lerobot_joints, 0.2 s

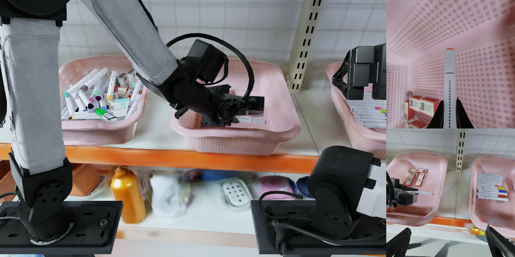R joints 55 8 53 -91 42 36, 108 -271 234, 84 3 -54, 3 -100 -1, 92. L joints -48 106 44 20 7 62, 286 -107 34, 42 -62 -66, -77 14 -62, 13. Camera -246 -16 425, 78 2 -62, 1 -100 -2
{"right_j1.pos": 54.8, "right_j2.pos": 8.5, "right_j3.pos": 52.5, "right_j4.pos": -91.0, "right_j5.pos": 42.1, "right_j6.pos": 36.4, "right_grip.pos": 100, "left_j1.pos": -47.5, "left_j2.pos": 105.7, "left_j3.pos": 43.6, "left_j4.pos": 20.0, "left_j5.pos": 6.8, "left_j6.pos": 61.7, "left_grip.pos": 14}

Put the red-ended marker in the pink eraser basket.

{"right_j1.pos": 54.8, "right_j2.pos": 8.5, "right_j3.pos": 52.5, "right_j4.pos": -91.0, "right_j5.pos": 42.1, "right_j6.pos": 36.4, "right_grip.pos": 100, "left_j1.pos": -47.2, "left_j2.pos": 105.8, "left_j3.pos": 43.5, "left_j4.pos": 19.9, "left_j5.pos": 7.6, "left_j6.pos": 62.0, "left_grip.pos": 31}
